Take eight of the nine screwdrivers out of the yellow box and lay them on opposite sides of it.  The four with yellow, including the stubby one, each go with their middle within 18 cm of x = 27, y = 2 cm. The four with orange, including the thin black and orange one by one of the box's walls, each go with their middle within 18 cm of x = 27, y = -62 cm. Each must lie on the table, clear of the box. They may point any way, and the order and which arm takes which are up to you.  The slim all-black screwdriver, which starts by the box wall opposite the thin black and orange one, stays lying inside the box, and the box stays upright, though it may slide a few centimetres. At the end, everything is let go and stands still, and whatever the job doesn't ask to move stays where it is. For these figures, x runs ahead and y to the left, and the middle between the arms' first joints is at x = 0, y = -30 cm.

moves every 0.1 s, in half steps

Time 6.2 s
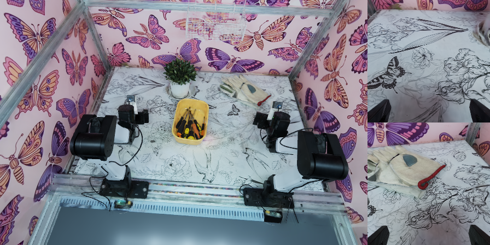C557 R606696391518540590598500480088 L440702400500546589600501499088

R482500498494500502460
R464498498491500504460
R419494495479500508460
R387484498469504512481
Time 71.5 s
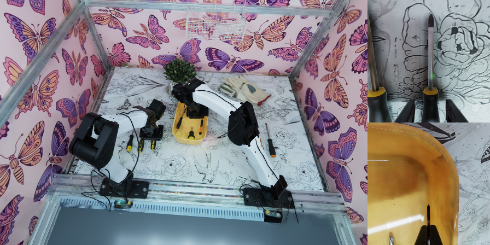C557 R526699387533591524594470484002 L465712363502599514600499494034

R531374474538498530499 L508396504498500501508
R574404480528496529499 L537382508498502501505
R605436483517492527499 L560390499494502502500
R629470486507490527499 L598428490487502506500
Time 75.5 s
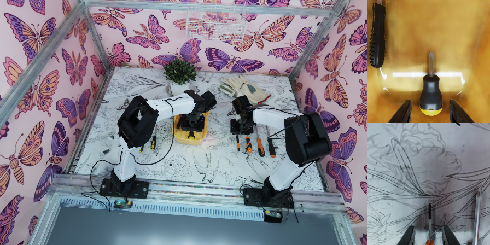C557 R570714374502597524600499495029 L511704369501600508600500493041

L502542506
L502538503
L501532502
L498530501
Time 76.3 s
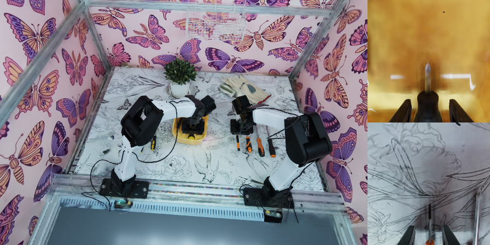C557 R570714374502597524600499495029 L512711370502600509600499492041

L494516499
L494512499
L493510497
L493512497
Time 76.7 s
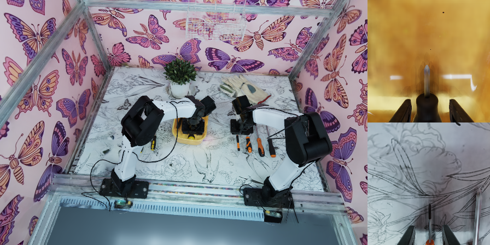C557 R570714374502597524600499495029 L512712370502600509600499492041

L493510497
L496504501
hold
hold
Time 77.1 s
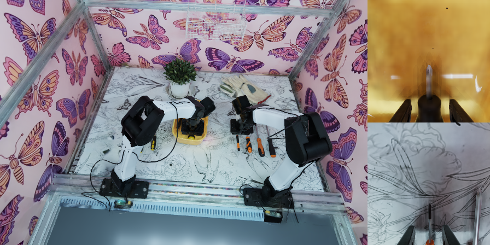C557 R570714374502597524600499495029 L511713369502600509600499492041

hold
hold
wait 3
L499500498500500500460
L499500498500500500460
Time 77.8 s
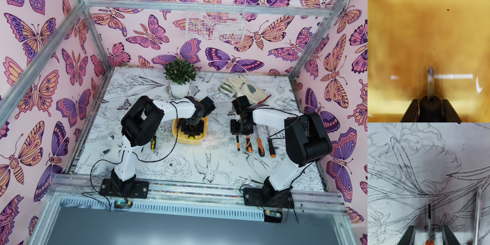C557 R570714374502597524600499495029 L511713370502600509600499492024

L499500498500500500476
L500500500500500500476
L500500500500500500476
R498480501 L500482500
R500460500 L499464498
R502412499501500502540 L503420501
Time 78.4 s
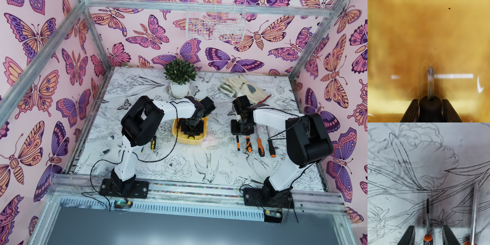C557 R570712372502597523600499495038 L511713369500600508600500492025

R503370505503500501540 L504378502
R524366486503500501540 L489358515
R549390459497500499519 L464360518
R563444437491500497510 L406396533
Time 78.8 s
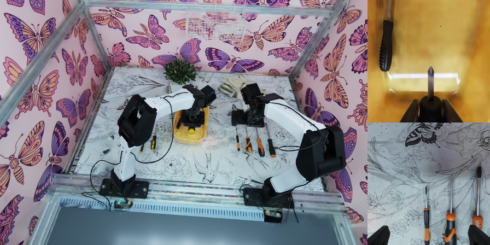C557 R573692372501596528600501494086 L509697373502600510600499493025

R555476440488498496500 L371428549
R530498462491494497500 L347460560
R513508476492494498500 L345480561499504498490
R505508489494494499500 L357500560501510497490
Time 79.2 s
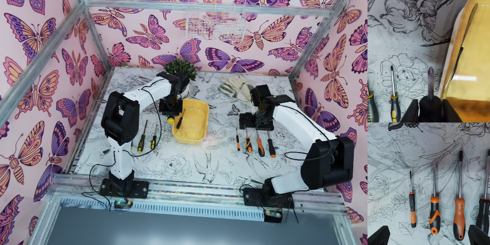C557 R579690366502597525600499495086 L482694384498600507600502499025

R502504496 L368510565504512492490
L391536561506514491490
L413558560510514490490
L456574545510514490490
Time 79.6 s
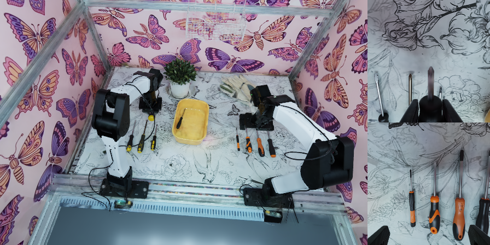C557 R579690366502597525600499496086 L460702392497600506600503500025

L488586535509514492490
L511570529509512492490
L518548526510508490490
L517516527511504492490
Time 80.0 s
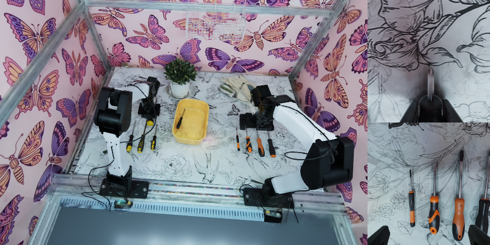C557 R579690366502597525600499496086 L458714393498600505600502495025

L516502523510502493490
L515502519507502493490
L514502517507502493490
L514502517507502493490
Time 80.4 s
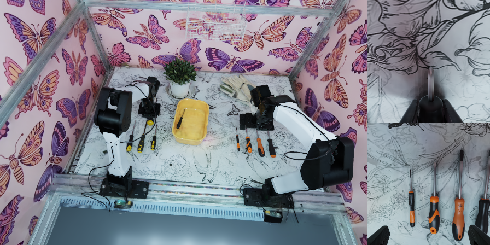C557 R579690366502597525600499496086 L458714393499600506600502494025

L514502517507502493490
L513502515505500494490
L510502515507500495490
L510502515507500495490
L510502515507500495490
L509502513507500495490
L509502513505500497490
L509502513505500497490
L510502510505500497490
L510502510505500497490
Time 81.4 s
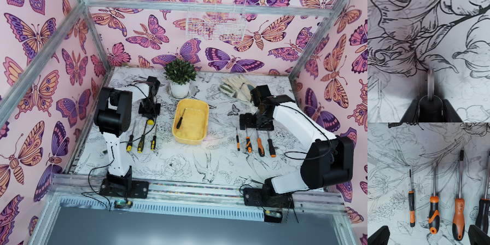C557 R579690366502597524600499496086 L459714394499600508600501494025

L510502510
L508502509
L508502509
L508502509
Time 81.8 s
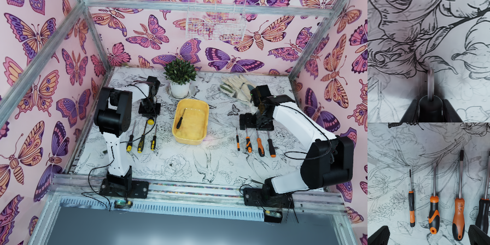C557 R579690366502597524600499496086 L459714395499600508600501494025

L507502507
L507502507
L506502505
L506502505
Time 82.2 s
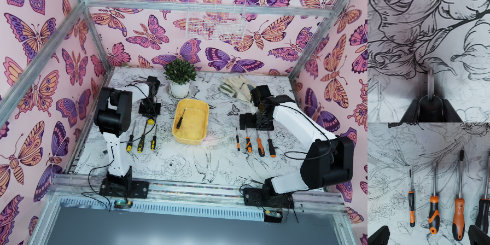C557 R579690366502597524600499496086 L459714395500600509600501494025

L506502505
L505502504
L505502504
L506502501
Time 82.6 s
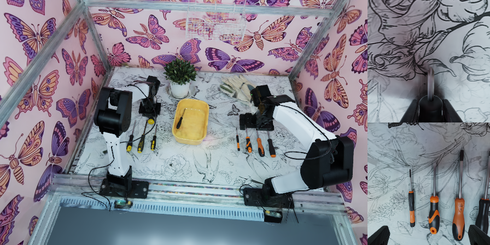C557 R579690366502597524600499496086 L459714395500600509600501494025

L506502501
L503502501
hold
hold
L503502498
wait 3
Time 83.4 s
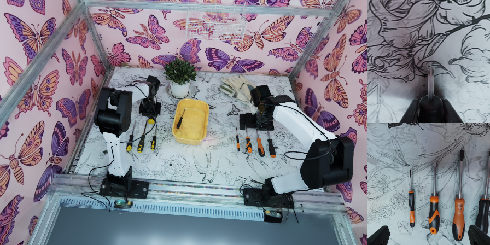C557 R579690366502597524600499496086 L459714396500599510600500494025

L501502497499500498515
L501502497497500499515
L501502497497500499514
L498496494
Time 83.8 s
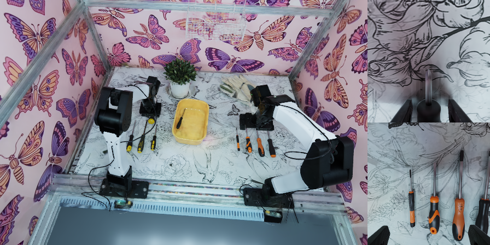C557 R579690366502597524600499496086 L460715396502599511600499494039

L495494493
L495494493
L495474493
L498456497
L496408498500500500540
L494366499503500501540
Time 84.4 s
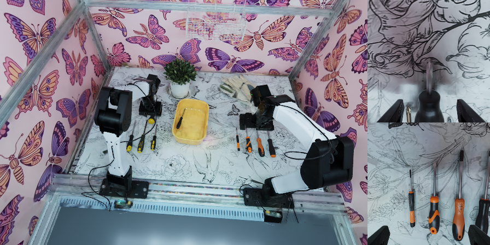C557 R579690366502597524600499496086 L460711396501600507600500494068

L469356483504500499529
L444362461504500499509
L432406445500500500505
L436446447
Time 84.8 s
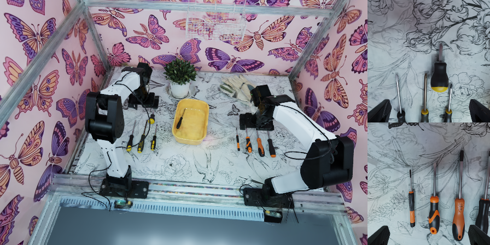C557 R579690366502597524600499496086 L453693393502599510600499496087

L463476460
L482488474498506501500
L491484487
L494482492504504499500
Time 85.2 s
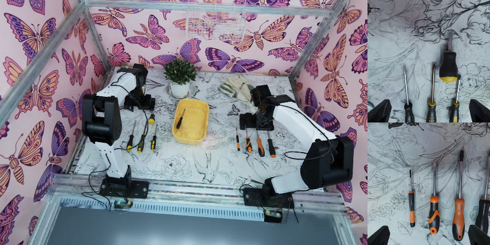C557 R579690366502597524600499496086 L450693390501600507600500495087

L494480495504502499500
L494480495507502500500
L495482496507502500500
L496488498
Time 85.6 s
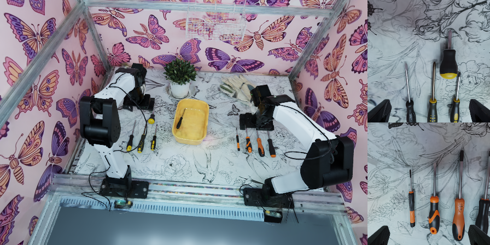C557 R579690366502597524600499496086 L450691389501600509600499494087

L498496501
hold
hold
hold
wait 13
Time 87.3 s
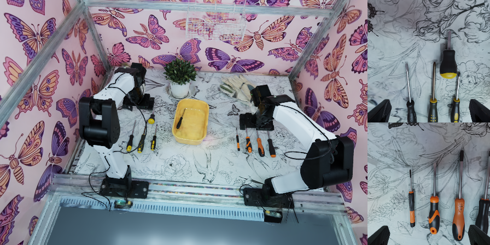C557 R579690366502597524600499496086 L449690389501599510600499494087

hold
hold
hold
hold
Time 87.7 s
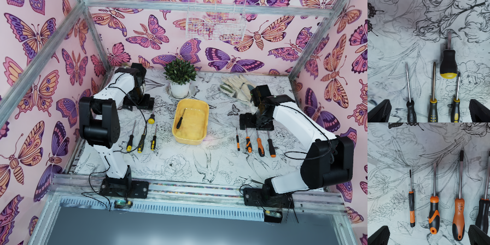C557 R579690366502597524600499496086 L449691389501600510600499494087

done
